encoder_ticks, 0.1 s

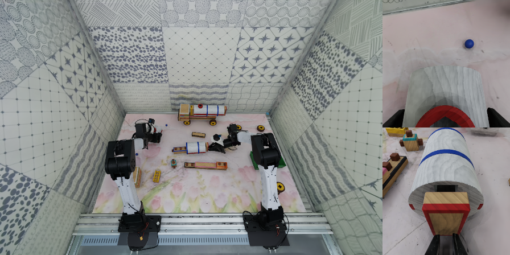R joints 10 135 88 -30 -64 -77, 420 -73 18, -6 90 -42, 100 7 0, 13. L joints 5 117 67 11 14 13, 526 302 37, 74 -20 -64, -26 -97 1, 86. Camera -112 59 894, 63 -1 -78, -1 -100 0
2161,3588,3055,1701,1317,1174,13,2100,3384,2806,2169,2208,2196,86

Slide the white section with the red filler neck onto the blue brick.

2161,3588,3055,1701,1317,1174,12,2100,3385,2806,2169,2207,2195,83
